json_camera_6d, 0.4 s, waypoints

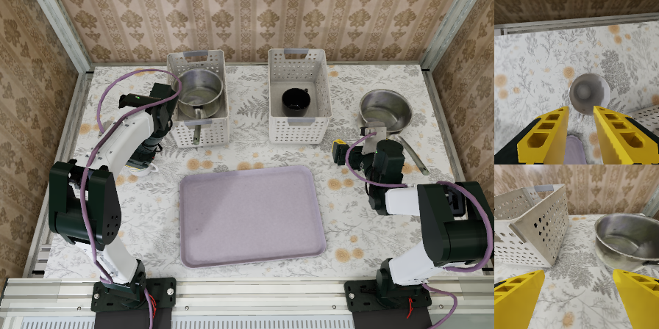R 302 -61 1024, -12 -60 79, 99 -7 10, 94. L -285 -28 956, -48 29 83, 13 -91 40, 33. Camera 956, 0 -48 -88
{"right": {"position": [0.302, -0.061, 1.024], "rotation": [0.001, -0.794, -0.607, 0.992, -0.075, 0.099], "gripper": 0.094}, "left": {"position": [-0.285, -0.028, 0.956], "rotation": [-0.869, -0.294, -0.398, 0.127, -0.909, 0.396], "gripper": 0.033}}

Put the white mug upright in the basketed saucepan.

{"right": {"position": [0.302, -0.062, 1.024], "rotation": [0.001, -0.794, -0.608, 0.992, -0.074, 0.099], "gripper": 0.094}, "left": {"position": [-0.301, -0.018, 0.949], "rotation": [-0.853, -0.200, -0.482, 0.019, -0.935, 0.355], "gripper": 0.034}}
